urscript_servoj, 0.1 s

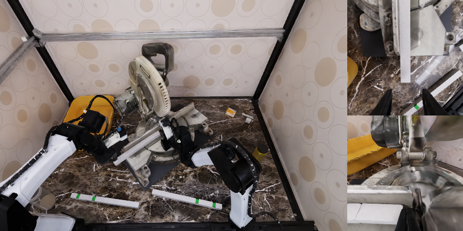R joints 34 109 49 41 -6 -2, 412 -7 110, 72 61 -33, 64 -77 -1, 0. L joints -18 78 69 -65 9 31, 262 190 171, 20 -24 -95, -77 -64 0, 44. Camera -129 -65 882, 64 0 -77, -1 -100 -1
servoj([0.5949, 1.9021, 0.8588, 0.7093, -0.1009, -0.0350]) # right
rq_move(255) # right
servoj([-0.3184, 1.3700, 1.2003, -1.1264, 0.1535, 0.5401]) # left
rq_move(140) # left

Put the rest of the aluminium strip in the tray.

servoj([-0.3232, 1.3803, 1.1640, -1.0800, 0.1511, 0.5354]) # left
